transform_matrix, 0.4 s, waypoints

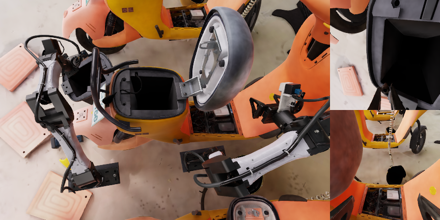R 191 -432 737, 84 0 -55, -2 -100 -3, 92. L 579 339 426, 41 -6 -91, -81 -48 -33, 12. Camera 51 2 1321, 24 -11 -96, -15 -98 8
right matrix: 0.546 -0.015 0.838 0.191 -0.033 -0.999 0.003 -0.432 0.837 -0.029 -0.546 0.737; gripper: 0.092
left matrix: 0.420 -0.812 0.406 0.579 -0.873 -0.483 -0.062 0.339 0.247 -0.328 -0.912 0.426; gripper: 0.012

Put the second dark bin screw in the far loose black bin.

right matrix: 0.545 -0.015 0.838 0.191 -0.033 -0.999 0.003 -0.432 0.838 -0.029 -0.546 0.737
left matrix: 0.412 -0.825 0.388 0.574 -0.882 -0.468 -0.056 0.340 0.227 -0.319 -0.920 0.248; gripper: 0.005
